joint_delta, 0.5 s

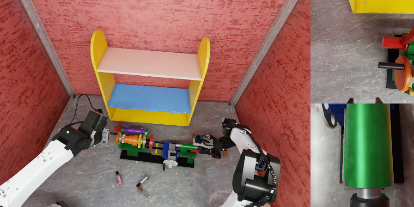R joints -13 104 72 -65 -35 -100, 314 -277 101, 4 57 -82, 100 -7 0, 8. L joints -26 75 69 -53 -18 -22, 312 209 221, 58 6 -81, 3 -100 -4, 22. Camera -60 -33 882, 66 0 -75, 4 -100 3

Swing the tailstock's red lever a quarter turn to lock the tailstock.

R490396378646496718492
